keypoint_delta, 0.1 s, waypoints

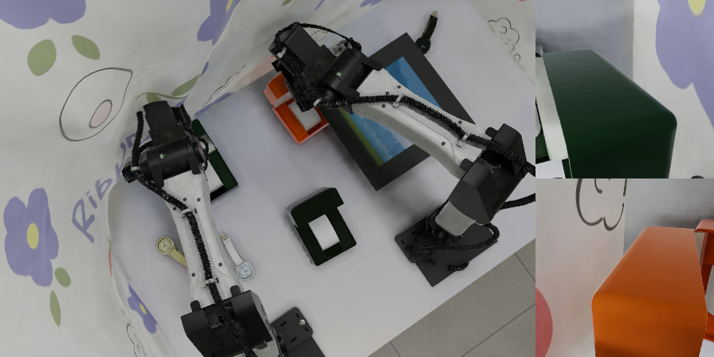R 45 837 297, -25 90 36, 53 43 -73, 63. L -180 845 173, -20 93 32, -50 -37 78, 62. Camera 977, 0 99 11, 100 0 0

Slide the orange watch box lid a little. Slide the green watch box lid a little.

R499503500498499504503502497 L500500501497497505501502498
